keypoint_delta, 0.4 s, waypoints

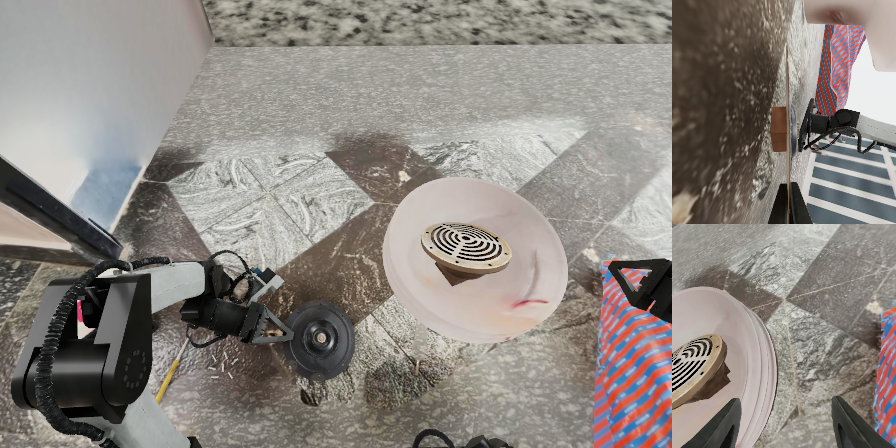R 430 424 165, -4 68 73, 93 29 -21, 62. L -96 644 125, 92 33 -20, 32 -94 -6, 2. Camera 698, 0 86 51, 100 0 0

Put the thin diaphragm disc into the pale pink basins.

R500500500504502499496499501 L522310518465580511457565510
